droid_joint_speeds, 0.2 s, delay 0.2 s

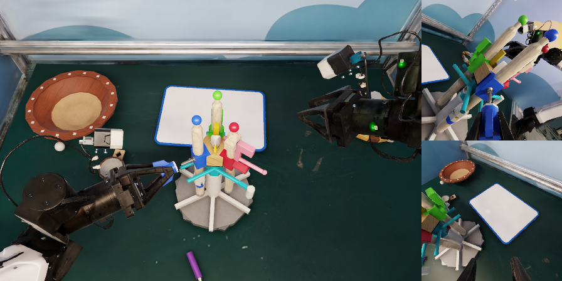R joints 3 77 67 -33 -38 -23, 361 -183 254, 55 64 -54, 72 -69 -9, 37. L joints -21 71 16 57 42 -47, 261 86 206, 45 -89 2, -63 -30 72, 20. Camera 4 10 703, 54 -1 -84, -1 -100 1

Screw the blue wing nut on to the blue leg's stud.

[0.00, 0.00, 0.00, 0.00, 0.00, 0.00, 0.61, 0.01, -0.01, 0.00, -0.01, 0.00, 0.00, 0.99]
